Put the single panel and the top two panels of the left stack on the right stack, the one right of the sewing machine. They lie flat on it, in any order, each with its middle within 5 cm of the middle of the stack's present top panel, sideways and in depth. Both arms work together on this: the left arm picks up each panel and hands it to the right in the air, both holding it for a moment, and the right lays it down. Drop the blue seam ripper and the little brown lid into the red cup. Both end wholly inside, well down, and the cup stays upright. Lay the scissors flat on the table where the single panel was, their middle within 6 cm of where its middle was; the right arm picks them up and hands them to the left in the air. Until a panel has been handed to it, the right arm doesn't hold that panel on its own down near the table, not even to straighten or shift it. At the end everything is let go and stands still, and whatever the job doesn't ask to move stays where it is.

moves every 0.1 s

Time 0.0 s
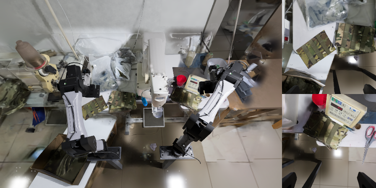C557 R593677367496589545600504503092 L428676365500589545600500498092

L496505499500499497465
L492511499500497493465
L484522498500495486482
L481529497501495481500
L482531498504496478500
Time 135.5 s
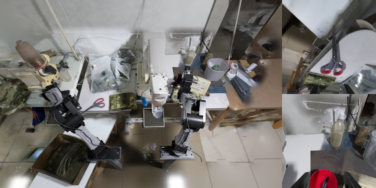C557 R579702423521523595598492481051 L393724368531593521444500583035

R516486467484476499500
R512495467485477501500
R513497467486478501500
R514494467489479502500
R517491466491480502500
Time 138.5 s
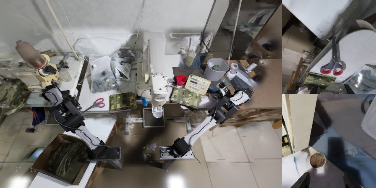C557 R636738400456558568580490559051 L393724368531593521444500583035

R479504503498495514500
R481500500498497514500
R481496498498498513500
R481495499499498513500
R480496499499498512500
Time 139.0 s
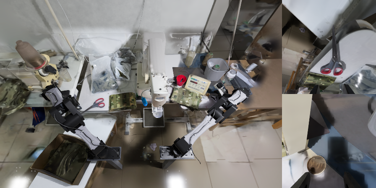C557 R635742402453559566577491563051 L393724368531593521444500583035

R480498500499498512500
R480498499499498513500
R482497498499498513500
R484496497499499513500
R485491495499500513500
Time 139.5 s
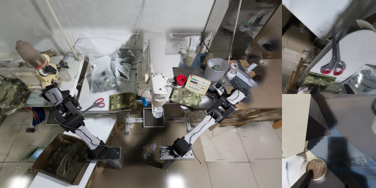C557 R633744404452558565576491564051 L393724368531593521444500583035

R484491494498500512500
R484491494498500512500
R484491494498500513500
R485492494498500512500
R487493495497500510500
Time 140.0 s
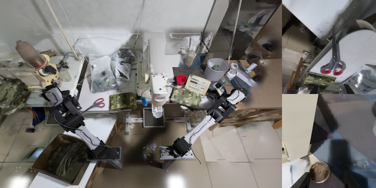C557 R632743404449555566576494565051 L393724368531593521444500583035

R490496495497500508500
R493498496497500506500
R495500496498500504500
R497501498
hold
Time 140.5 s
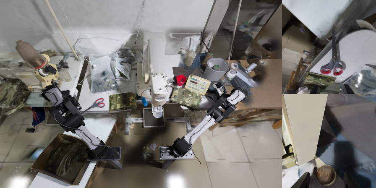C557 R629741403445553565576500565051 L393724368531593521444500583035

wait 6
R501504499
R502506499
R502508500499500500500
R501510500
R501511501
R501508501499500500500
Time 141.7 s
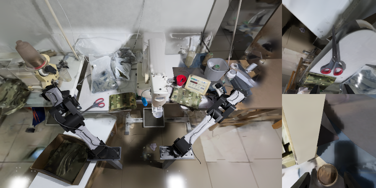C557 R629743402445553564576501565051 L393724368531593521444500583035

R502508502
R502509502
R502507502
R503503502
R504504502
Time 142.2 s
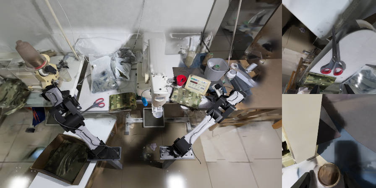C557 R628746402444553564576503565051 L393724368531593521444500583035

R504505502500500498500
R504506502
R500500500500500500500
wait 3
R501500503501500499500
R502500505501499498500
R501500507
R500500507
R498500505501499499500
R499500505
R501500503
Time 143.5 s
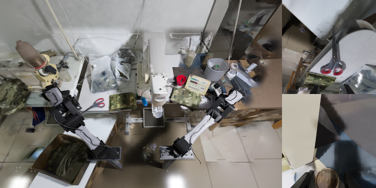C557 R627746404443552563575502566051 L393724368531593521444500583035

R502500503
R503500502
R503500502
R503500502
R503500502
R503500502
R502500502
R502500502
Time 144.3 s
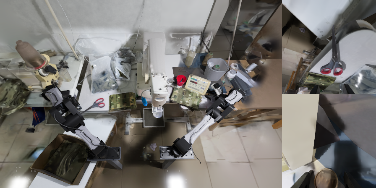C557 R628746404443552563575502566051 L393724368531593521444500583035

hold
hold
hold
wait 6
R500500500500500499495
R500500500500500499495
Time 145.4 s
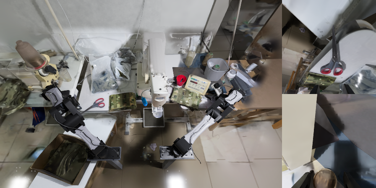C557 R628746405443552564575501566049 L393724368531593521444500583035

R500500500500500499495
R500500499500500500495
R499500499499500500495
R499500499499500500495
R499500499499500500495
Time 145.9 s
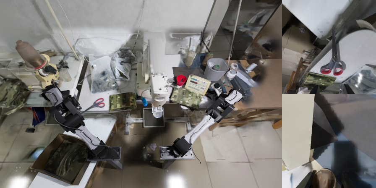C557 R628746405444552564575500566040 L393724368531593521444500583035

R499500498499499500495
R499500498499499500495
R499500498499499500495
R499500498499499500495
R499500499499500500495
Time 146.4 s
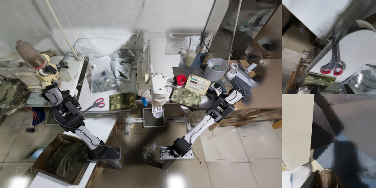C557 R628746405444552564575500566032 L393724368531593521444500583035

R499500499499500500495
R499500499499500500495
R499500499499500500495
R499500499499500500508
hold
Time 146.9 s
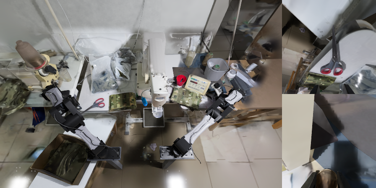C557 R628746405444552564575500566031 L393724368531593521444500583035

hold
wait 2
R505498493
R511497487
R518485478499503499500
R523476473501506499500
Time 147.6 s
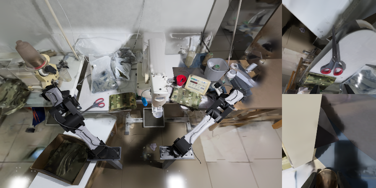C557 R629745403443554563575502566031 L393724368531593521444500583035

R521460466499507495500
R518436465500506489500
R507415473501503482500
R503429485503501484500
R496436487501500485500
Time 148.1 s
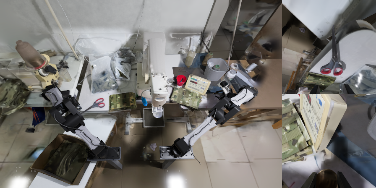C557 R632725392454562564578494562031 L393724368531593521444500583035

R487445490498499487500
R476443492495499487500
R464435503496498485500
R456432511497498484500
R457446515497499486500
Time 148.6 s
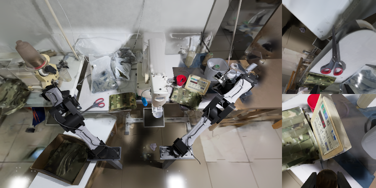C557 R620704394464573557572483567031 L393724368531593521444500583035

R463461515497501489500
R470473515496502491500
R485481510498504494500
R485480514499504492500
R482475518501503490500
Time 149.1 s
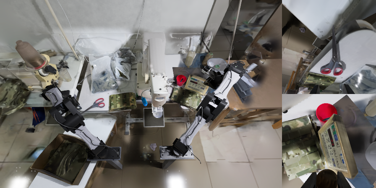C557 R607701399468581549568484571031 L393724368531593521444500583035

R476470524503502487500
R481468522506501489500
R484469524507502488500
R487473528507503487500
R483476533506503485500
